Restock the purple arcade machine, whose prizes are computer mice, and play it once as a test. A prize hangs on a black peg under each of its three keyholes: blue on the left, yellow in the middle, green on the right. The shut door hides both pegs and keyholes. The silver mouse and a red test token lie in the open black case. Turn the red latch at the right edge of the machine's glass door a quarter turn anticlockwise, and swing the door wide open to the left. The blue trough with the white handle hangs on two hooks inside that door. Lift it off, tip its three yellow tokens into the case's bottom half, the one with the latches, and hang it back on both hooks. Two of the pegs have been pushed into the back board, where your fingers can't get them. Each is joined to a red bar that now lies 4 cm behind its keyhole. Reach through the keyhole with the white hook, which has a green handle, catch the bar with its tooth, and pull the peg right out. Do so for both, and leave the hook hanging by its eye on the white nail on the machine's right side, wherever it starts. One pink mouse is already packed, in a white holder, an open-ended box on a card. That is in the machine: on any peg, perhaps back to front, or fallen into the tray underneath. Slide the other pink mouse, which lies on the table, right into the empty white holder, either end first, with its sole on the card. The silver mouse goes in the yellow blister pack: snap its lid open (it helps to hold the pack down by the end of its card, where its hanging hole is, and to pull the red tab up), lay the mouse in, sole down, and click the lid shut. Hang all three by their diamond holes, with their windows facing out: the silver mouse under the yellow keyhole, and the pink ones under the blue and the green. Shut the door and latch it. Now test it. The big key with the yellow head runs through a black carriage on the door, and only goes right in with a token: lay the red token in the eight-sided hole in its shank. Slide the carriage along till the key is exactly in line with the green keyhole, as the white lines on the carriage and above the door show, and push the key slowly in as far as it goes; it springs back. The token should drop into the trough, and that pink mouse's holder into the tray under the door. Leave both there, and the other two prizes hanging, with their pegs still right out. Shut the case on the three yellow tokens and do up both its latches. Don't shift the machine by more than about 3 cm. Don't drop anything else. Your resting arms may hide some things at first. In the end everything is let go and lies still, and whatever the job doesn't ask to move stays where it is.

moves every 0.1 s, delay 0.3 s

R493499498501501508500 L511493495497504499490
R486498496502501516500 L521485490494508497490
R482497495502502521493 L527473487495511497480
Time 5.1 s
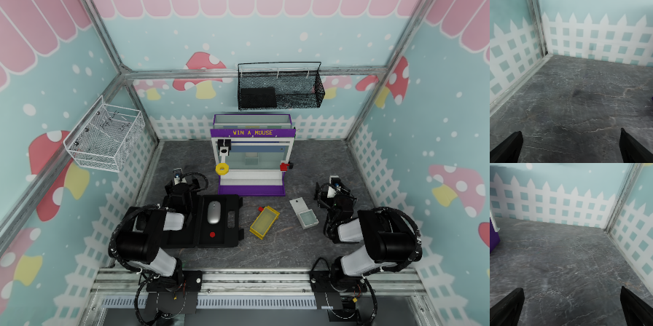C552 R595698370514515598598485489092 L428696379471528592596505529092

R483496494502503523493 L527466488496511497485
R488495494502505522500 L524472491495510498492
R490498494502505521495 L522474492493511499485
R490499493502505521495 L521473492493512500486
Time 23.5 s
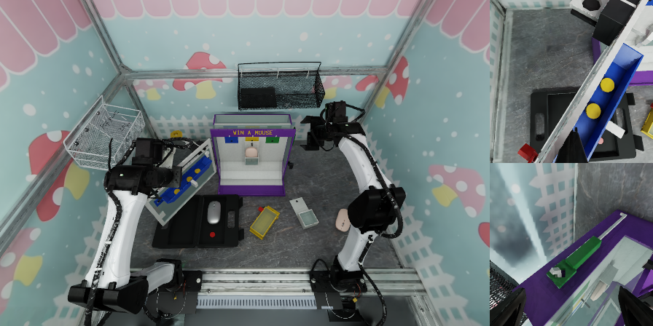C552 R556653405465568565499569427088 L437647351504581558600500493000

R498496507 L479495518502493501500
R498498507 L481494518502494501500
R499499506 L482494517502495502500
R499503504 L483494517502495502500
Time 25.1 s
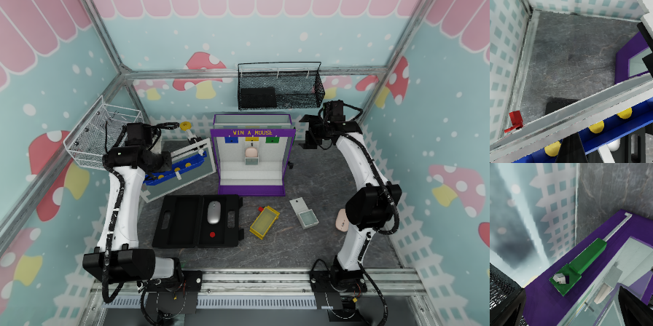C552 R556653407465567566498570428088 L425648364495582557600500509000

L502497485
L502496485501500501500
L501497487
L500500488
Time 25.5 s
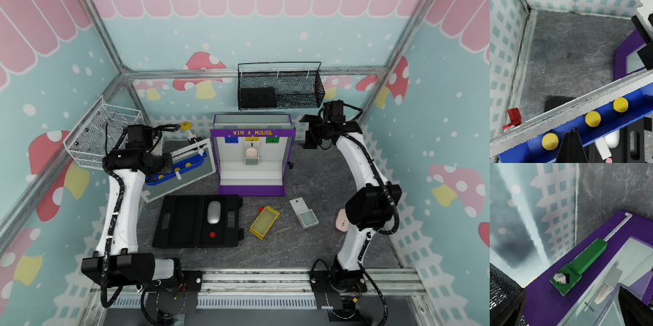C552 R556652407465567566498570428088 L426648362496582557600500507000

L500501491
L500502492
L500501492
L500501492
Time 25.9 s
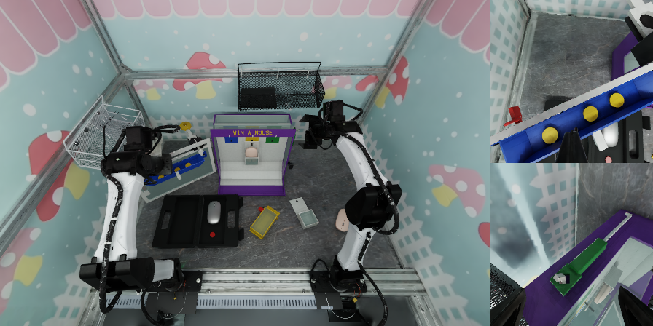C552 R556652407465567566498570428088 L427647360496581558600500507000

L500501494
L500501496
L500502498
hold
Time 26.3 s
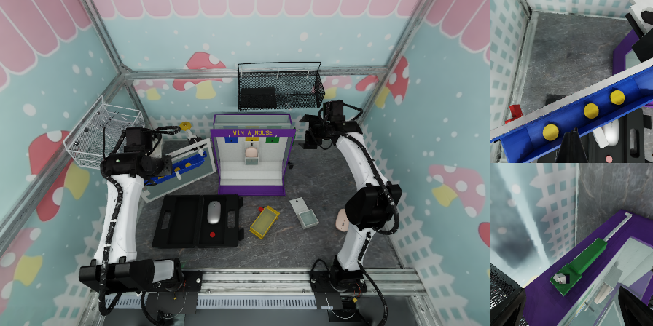C552 R556652407465567566498570428088 L427647359495581558600501507000

hold
hold
hold
hold
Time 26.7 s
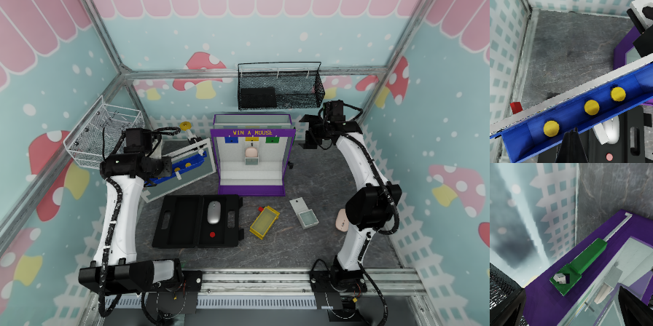C552 R556652407465567566498570428088 L427647358495582558600501507000

R496505509502501499500
R492510516503502498500
R491512519502502497500
R492515517
R495512515
R496509511
R497505509
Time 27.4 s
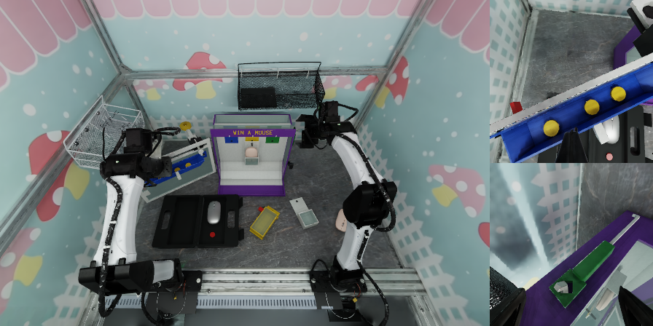C552 R552656412467566567500571429088 L427647358495582557600501507000

R496505507500501501500
R496506506
R496507506499500501500
R495508505499499501500
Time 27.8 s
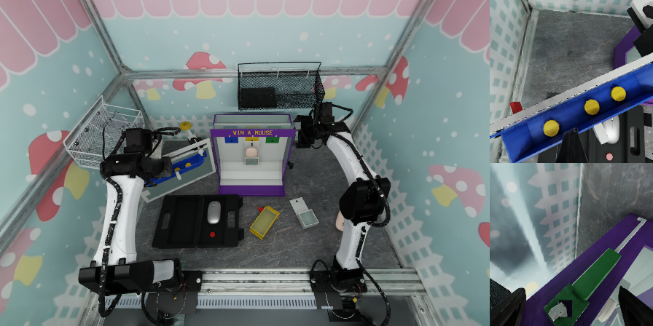C552 R551658414468566567500571430088 L427647358495582557600501507000

R495508505
R496506503
R497504502
R498502501
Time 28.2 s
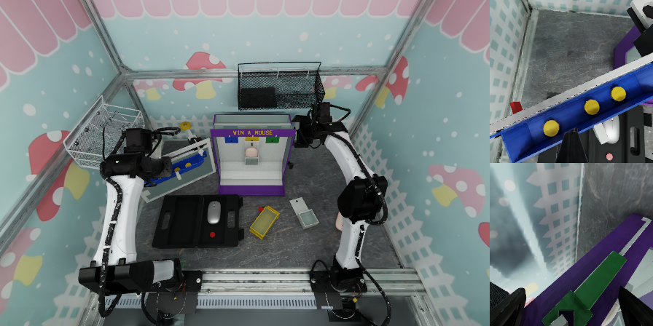C552 R550660416467567567500571429088 L427647358495582557600501507000

R499502501
R499502501
R499502500
R499502500
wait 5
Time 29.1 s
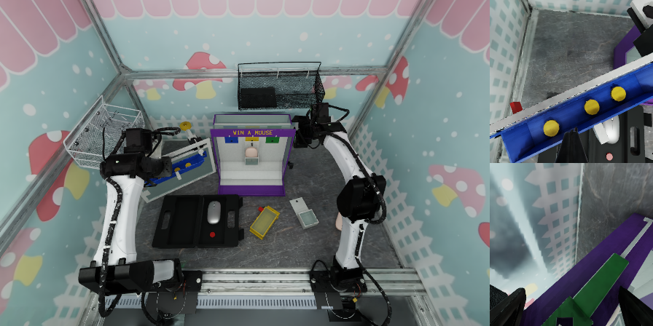C552 R549661416467566567499571429088 L427647358495582557600501507000

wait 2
R500505503498499501480
R501507505497499501480
R502507505497499501489
R503504505498500501475
R502499504500500500475
R502496507501500500487
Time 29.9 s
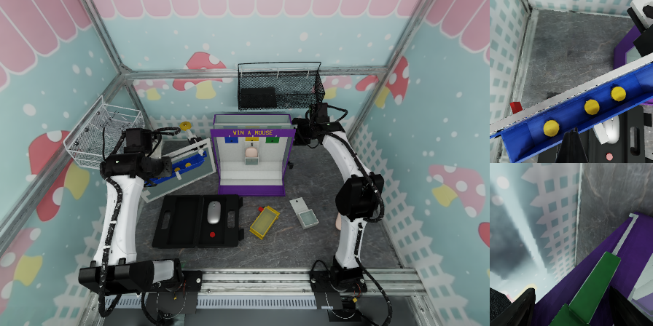C552 R548663418465567566500570428069 L427647358495582557600501507000

R502496508
R503497507502501500500
R503498503501501499484
R504498501500501499484
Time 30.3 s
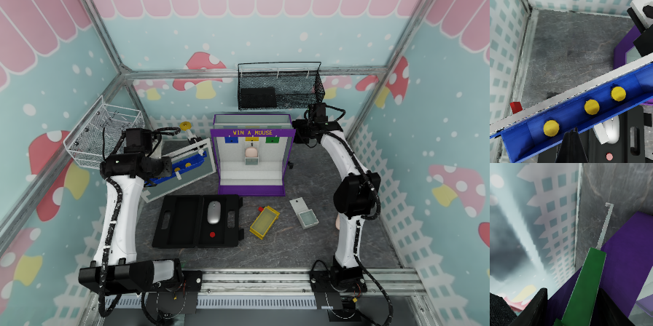C552 R547663420464567565500570429045 L427647358495582557600501507000

R505498501501501499492
R505498501
R505498501
R504498501
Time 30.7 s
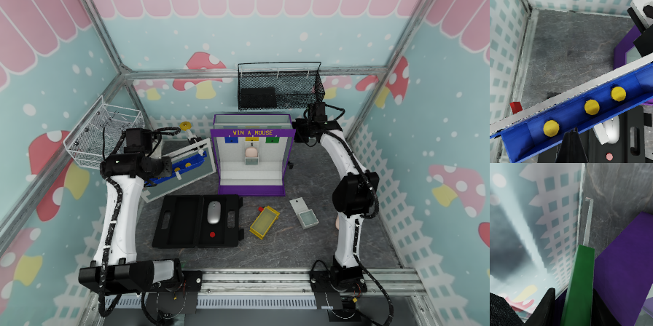C552 R547663421464567566500570429030 L427647358495582557600501507000

R502498500
R502498500
R502498500
R502498500
R502498500
R502498500
R502498500
R502498500
R502498499
R502498499
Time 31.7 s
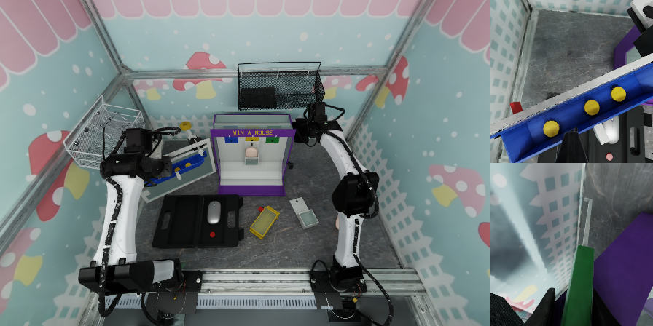C552 R547663421464566566500570429030 L427647358495582557600501507000

R502498499
R501497499
R500497499
R499497499
R500497499
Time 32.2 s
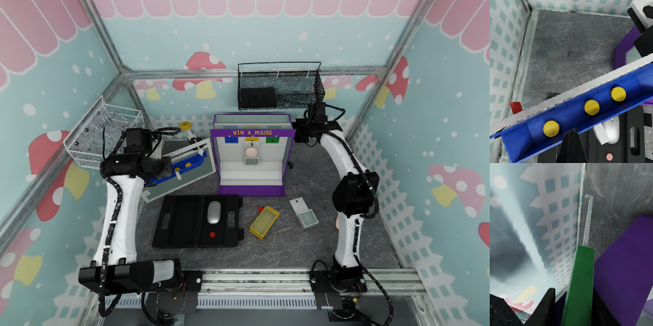C552 R548664421465567566500570429030 L427647358495582557600501507000

R500497499
R500497499
R499497499
R499497499
R499497499
R500497499
R500497499
R499497499
R499498499
R499498500
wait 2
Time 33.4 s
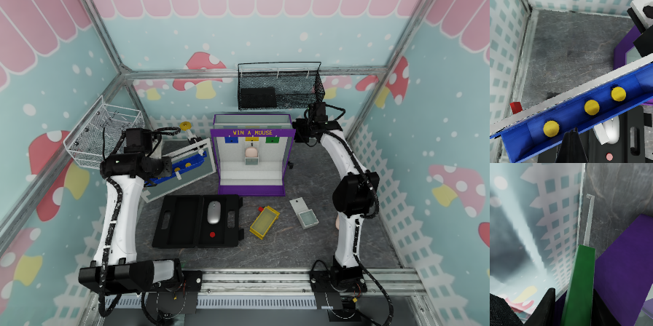C552 R548663421465567566500570429030 L427647358495582557600501507000

hold
R500494495501501500528
R500488490503502500528
R504488489503502500534
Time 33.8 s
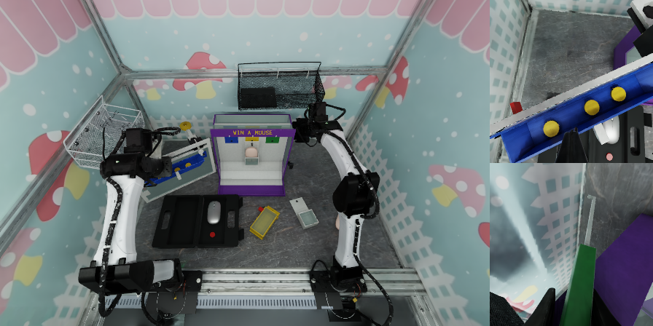C552 R548663421465566566500571429030 L427647358495582557600501507000

R507492492502502500520
R507499497501502500511
R505508499
R505515499497501500512
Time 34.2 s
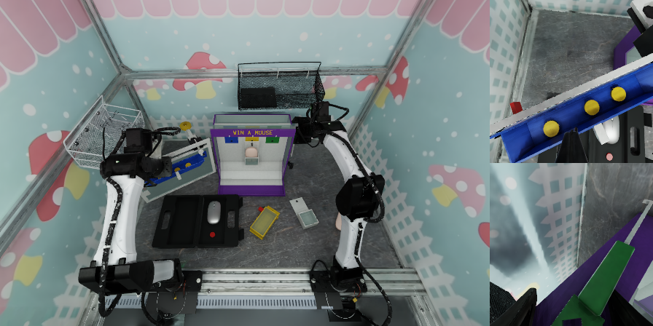C552 R549657417466564569499573432076 L427647358495582557600501507000

R505516498496500501511
R505516498495499501506
R504512499496499501500
R501510499497499501500
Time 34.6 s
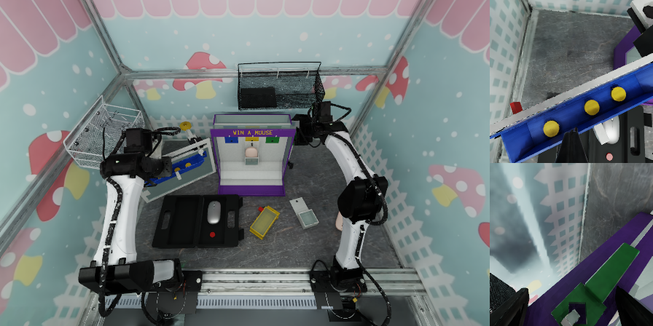C552 R550658417467564569499573432085 L427647358495582557600501507000

R499510498497499501500
R498510498497498501500
R498510498497498501500
R498510498497498501500
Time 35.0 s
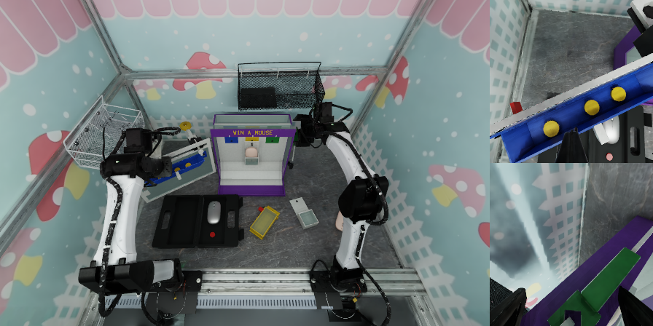C552 R552659417468565569499573431088 L427647358495582557600501507000

R499510498497499501500
R500510498497499500500
R500509499
R501505500
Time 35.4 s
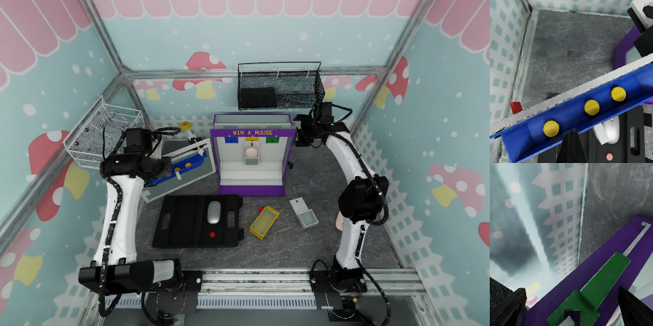C552 R551659416466565568499572431088 L427647358495582557600501507000

R500505500
R500504501
R500504501
R500504501
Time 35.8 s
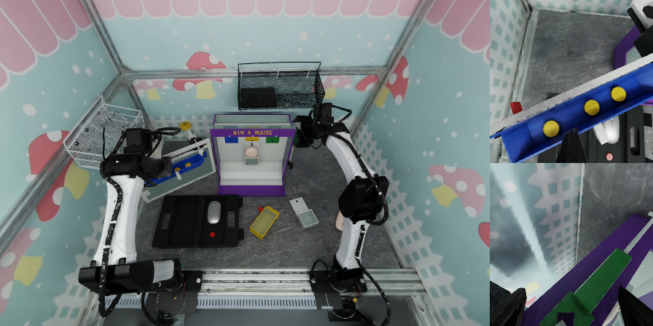C552 R551660416466566567499571430088 L427647358495582557600501507000

R500503501
R500503501
R500503501
R500503501
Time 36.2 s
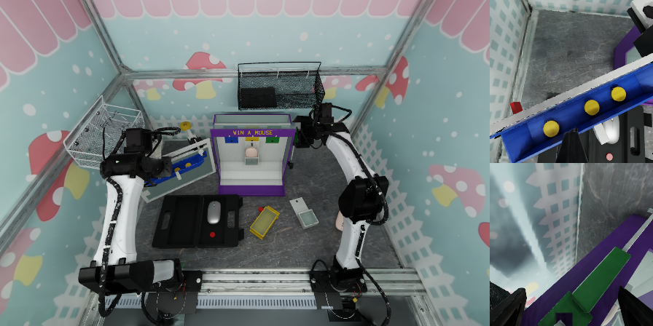C552 R551660416466566567499571430088 L427647358495582557600501507000

R500503502
R500503501
R500503501
hold
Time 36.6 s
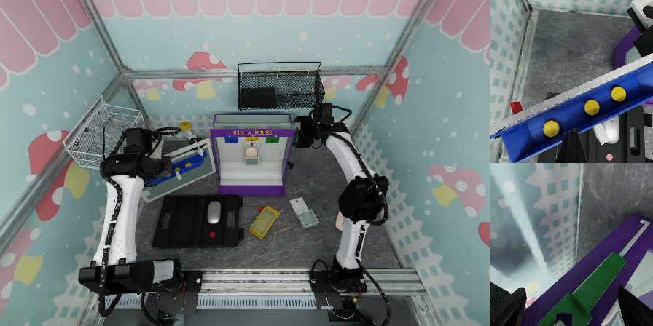C552 R551660416466566567499571430088 L427647358495582557600501507000

hold
hold
hold
hold
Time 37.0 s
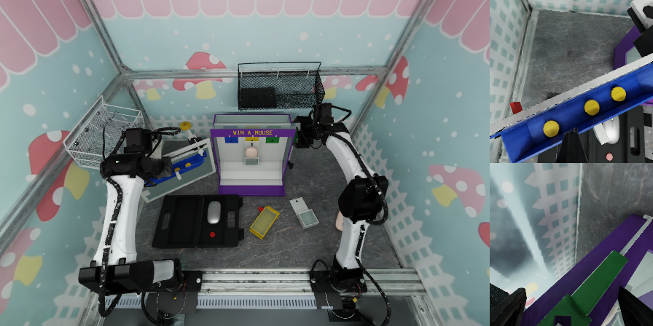C552 R551661416466566567499571429088 L427647358495582557600501507000

hold
hold
hold
hold
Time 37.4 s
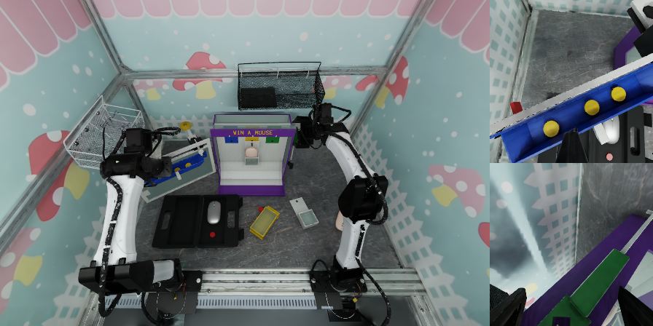C552 R551661416466566567499571429088 L427647358495582557600501507000

hold
hold
hold
hold
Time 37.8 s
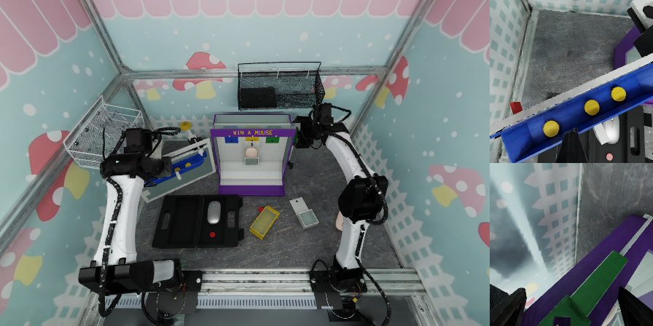C552 R551661416466566567499571429088 L427647358495582557600501507000

hold
hold
hold
hold
